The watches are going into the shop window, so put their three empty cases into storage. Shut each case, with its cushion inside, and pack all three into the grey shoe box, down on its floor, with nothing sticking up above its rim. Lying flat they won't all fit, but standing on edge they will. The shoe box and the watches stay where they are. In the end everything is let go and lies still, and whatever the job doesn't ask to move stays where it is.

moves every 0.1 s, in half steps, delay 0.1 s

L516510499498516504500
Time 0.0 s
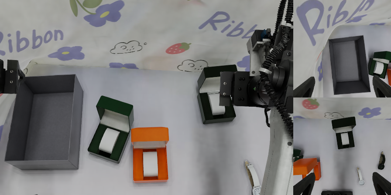C563 R554632320501589545600501497094 L418631328502587549600501495094

L532520500494532510500
L546528500493546514500
L552528502493554516500
L548530502493554516500
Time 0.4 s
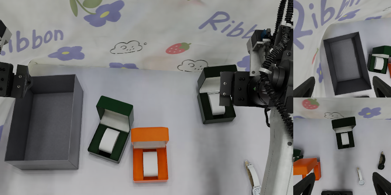C563 R554632320501589545600501497094 L424634328507589545597504477094

L548532502493556516500
L548536502491556518500
L548534504491558518500
L548534504493556518500
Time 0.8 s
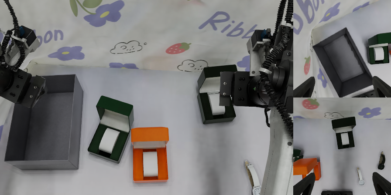C563 R554632320501589545600501497094 L431638327511591539589509455094

L546534502493554516500
L546536500491554516500
L546534502493554516500
L546536502491554516500
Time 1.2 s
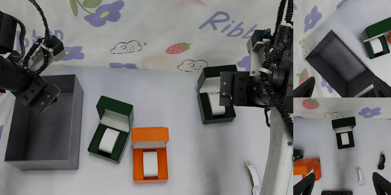C563 R554632320501589545600501497094 L439643327514594532573512432094

L546536500491554516500
L546536500491554516500
L546534500491554516500
L546534498491554516500
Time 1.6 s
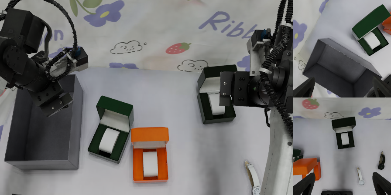C563 R554632320501589545600501497094 L447648328515596523551513415094

L544532498491554516500
L544528498491554516500
L544526498493554516500
L546522500493554516500
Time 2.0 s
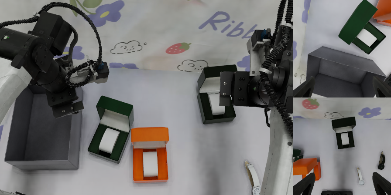C563 R554632320501589545600501497094 L455655327513598514527511404094

L546518502495552514500
L548518508497552514495
L550522506499550516495
L550522502499546514500
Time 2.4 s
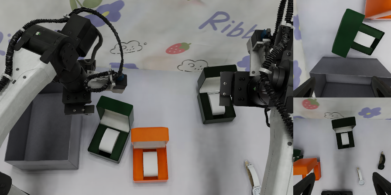C563 R554632320501589545600501497094 L463659328509599509501509400091

L546520500501540512500
L538514502502532510500
L528508505502524508500
L524504505502520506500
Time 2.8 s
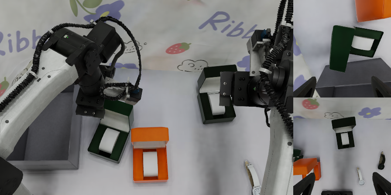C563 R554632320501589545600501497094 L470664327505600507482508402090

L520504505502518506500
L520504503502516504500
L520504503502516504500
L516502503500512504500
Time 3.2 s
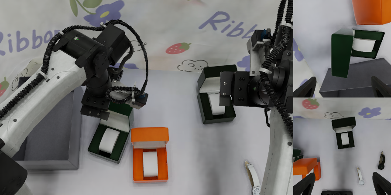C563 R554632320501589545600501497094 L473665328504600508474508404090

L516504503500512504500
L516504501500512504500
L516502501500510504500
L510500502498508504500
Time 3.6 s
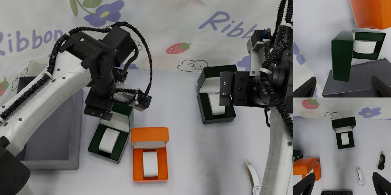C563 R554632320501589545600501497094 L476666328503600508470508405090

L506498502498506502500
L504498502
hold
hold
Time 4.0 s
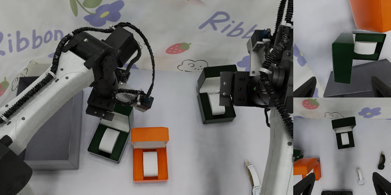C563 R554632320501589545600501497094 L477666328503600508469508405090

hold
L498500496
L496500492
L496500492
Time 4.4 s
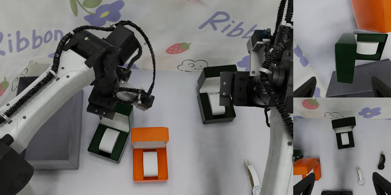C563 R554632320501589545600501497094 L477666329504600508468509406090

L496500492
L496500492
L498502494
L498500496
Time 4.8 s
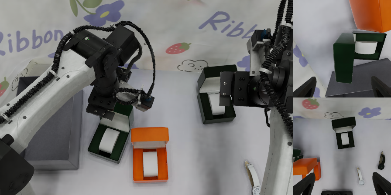C563 R554632320501589545600501497094 L477666328503600507467508406090

hold
hold
hold
hold
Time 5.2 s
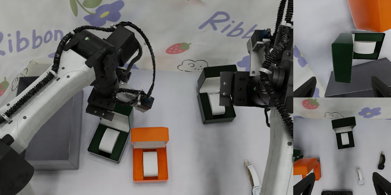C563 R554632320501589545600501497094 L477666328503600507467507406090

L498516500
L496534498
L496546496
L498550498
L502534508508500496484
L507522512512500493484
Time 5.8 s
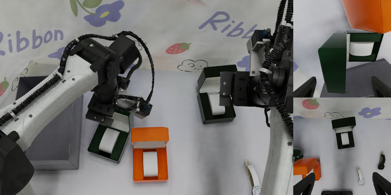C563 R554632320501589545600501497094 L475674325499600502467501406082

L507510514512500491472
L506506510512500493480
L504502506510500494471
L502500502508500494481
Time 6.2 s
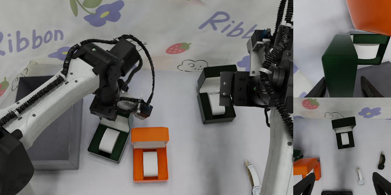C563 R554632320501589545600501497094 L476676327500600504467504406051

L502498500506500494477
L500498500506500496483
L498496508504502496483
L497494516504504496483
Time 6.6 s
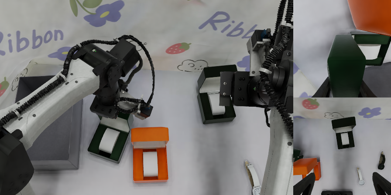C563 R554632320501589545600501497094 L476676327500600505467505406041

L496494538504504496490
L499492558506502494490
L497498564506498494490
L494502552504498496490
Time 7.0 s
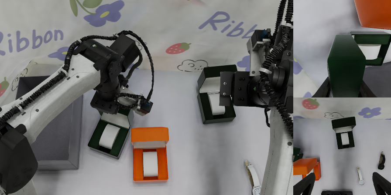C563 R554632320501589545600501497094 L476676331500600506466505406041

L497506528
L501510516
L498516508508500496490
L498522500512500493490
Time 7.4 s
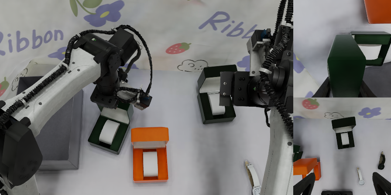C563 R554632320501589545600501497094 L475676334500600505466505406041

L498530502520500491490
L500538506525500489490
L505540522527498489490
L510544534530498491490
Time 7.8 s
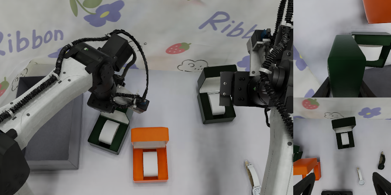C563 R554632320501589545600501497094 L474676332505599513466514407041

L505550530512498495490
L501554522498498502490
L504554532478498509490
L506550540467498514490
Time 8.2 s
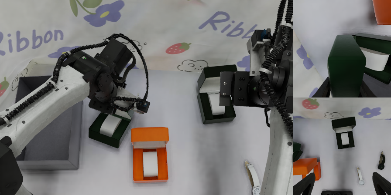C563 R554632320501589545600501497094 L476678335507598521466522409041

L508544546463498514490
L508530542464498510490
L508512536476498503490
L510512538486498499490
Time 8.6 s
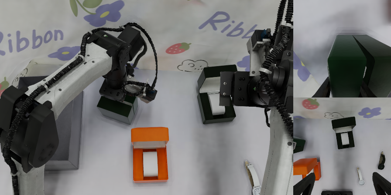C563 R554632320501589545600501497094 L479685345498600503465502406041

L507514524494498496490
L505516520
L503518514502496494490
L503522512502496494490
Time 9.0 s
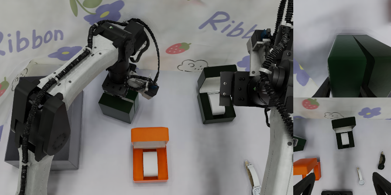C563 R554632320501589545600501497094 L480685346497600499465498406041

L500518510500496496514
L498516508500496496508
L498506506
L496496500496496498495
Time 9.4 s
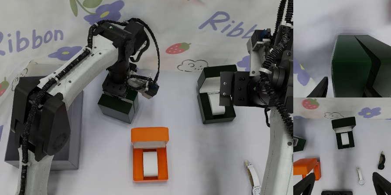C563 R554632320501589545600501497094 L480685346498600500465499406050

L496478502
L496462504498496498500
L498460506500496496500
L500464510502496494500
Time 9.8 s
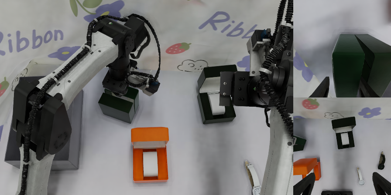C563 R554632320501589545600501497094 L481681347498600501465500406047

L489480482498496496511
L478492455496496498511
L476502453494496500507
L489488475502496494500
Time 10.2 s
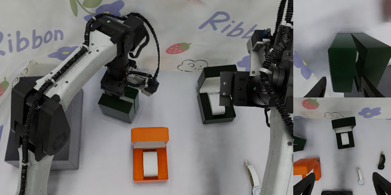C563 R554632320501589545600501497094 L479680345497600499465498406057

L498494496504496494500
L500500504504496494500
L504500508506496492500
L504504510506496492500
